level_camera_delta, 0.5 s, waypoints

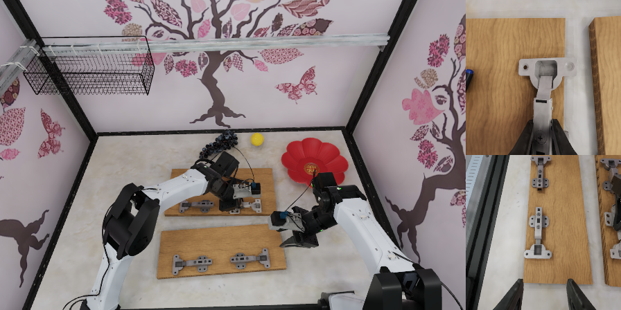R 131 746 309, -64 76 -5, -8 0 100, 44. L 18 844 471, 50 86 6, 0 7 -100, 18. Camera 891, -1 77 63, 100 1 0

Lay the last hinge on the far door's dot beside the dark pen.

R500500500500500500499 L503502506506500500482
